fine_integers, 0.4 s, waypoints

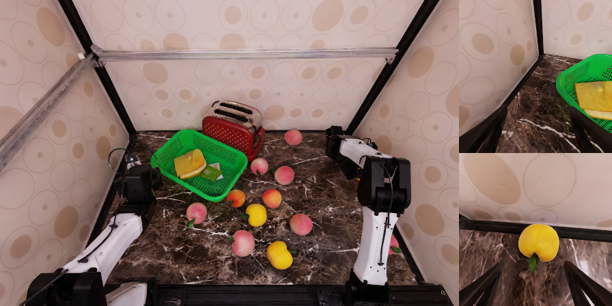R 467 -474 76, 7 -76 -64, -100 -9 -1, 90. L 360 389 177, 77 48 -42, 47 -87 -14, 91. Camera -54 62 800, 64 0 -77, 0 -100 0
46725,-47410,7567,17847,-16450,8433,9007,35965,38916,17715,-23192,-4828,-14248,9060

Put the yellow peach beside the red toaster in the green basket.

45698,-47961,7820,17476,-16234,8202,9060,35972,38918,17738,-23187,-4836,-14259,9060
